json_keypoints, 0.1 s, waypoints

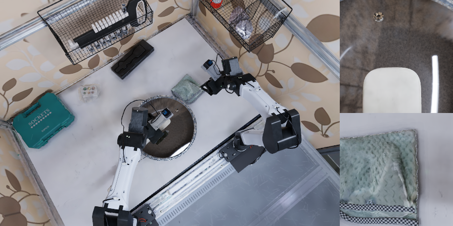R 321 -337 107, 55 21 -81, 17 -98 -14, 65. L 265 -31 155, 4 -59 -81, -100 -9 2, 73. Camera 72 57 1041, 24 -16 -96, -57 -82 0
{"right": {"points": [255.5, -362.3, 204.5, 314.3, -296.1, 113.2, 328.3, -378.6, 101.4]}, "left": {"points": [260.0, 39.6, 252.0, 218.3, -35.1, 155.9, 310.8, -26.5, 153.9]}}

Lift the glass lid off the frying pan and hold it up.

{"right": {"points": [254.9, -362.4, 204.2, 313.9, -296.5, 112.9, 327.8, -378.3, 101.3]}, "left": {"points": [259.6, 39.3, 242.4, 222.7, -35.5, 144.7, 313.6, -23.2, 144.0]}}
